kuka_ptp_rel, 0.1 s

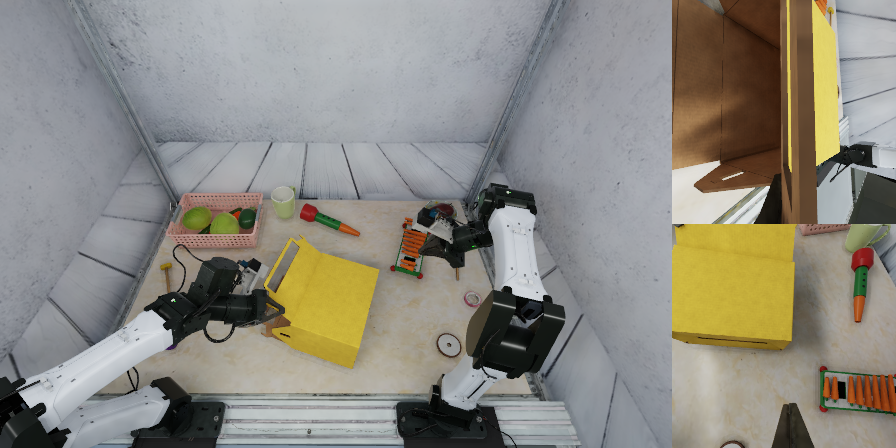R joints -16 94 95 -90 -44 -92, 308 -270 265, 20 66 -73, 97 -25 5, 0. L joints -34 59 39 -25 29 -44, 197 74 178, 25 -75 -62, -14 -66 74, 2. Camera -145 -56 875, 66 0 -75, 0 -100 1

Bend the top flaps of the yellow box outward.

R: PTP_REL {A1 -0.02, A2 -0.06, A3 -0.08, A4 0.11, A5 -0.20, A6 -0.23}
L: PTP_REL {A1 -1.27, A2 2.03, A3 4.25, A4 -4.32, A5 -2.07, A6 2.95}
L: GRIP(0.0)
